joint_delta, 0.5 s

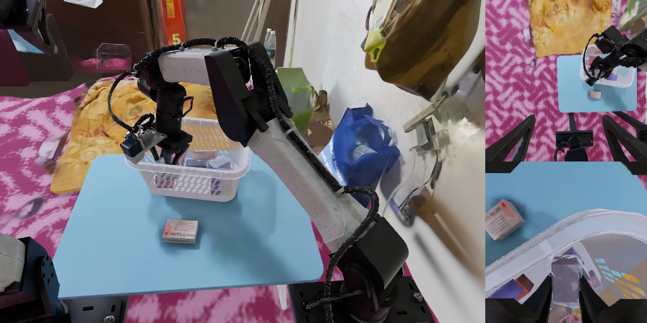R joints 37 156 139 -76 -15 -101, 372 107 80, -20 18 -96, 67 74 0, 35. L joints 11 78 97 -85 6 12, 273 266 404, 43 -3 -90, -3 -100 1, 94. Camera -166 -11 576, 73 -10 -67, -9 -99 5

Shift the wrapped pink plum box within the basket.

R499503503498500499494 L500500500500500500499
